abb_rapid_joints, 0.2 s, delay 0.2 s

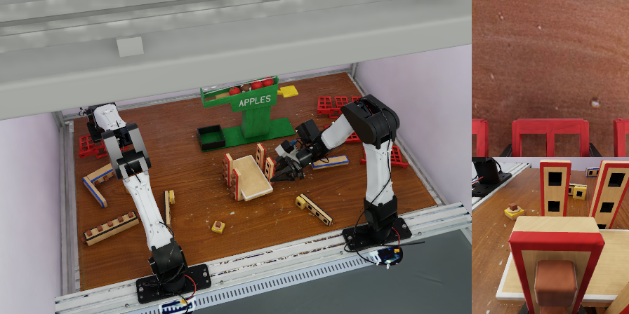R joints 18 111 44 5 -73 -61, 264 -60 54, -14 95 -27, 99 15 1, 31. L joints 13 141 123 -42 1 3, 583 435 52, 48 9 -87, 17 -99 0, 47. Camera -598 311 1164, 65 -19 -74, -27 -96 1
T_ROB_R: MoveAbsJ [18.5,110.9,44.1,5.1,-73.2,-60.9], vmax, fine, tool0;
T_ROB_R: g_MoveTo 31.0;
T_ROB_L: MoveAbsJ [13.0,141.1,122.8,-42.2,1.2,2.6], vmax, fine, tool0;
T_ROB_L: g_MoveTo 46.8;

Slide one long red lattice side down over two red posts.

T_ROB_R: g_MoveTo 0.0;
T_ROB_L: MoveAbsJ [13.1,140.6,125.8,-45.6,1.5,2.5], vmax, fine, tool0;
T_ROB_L: g_MoveTo 1.8;
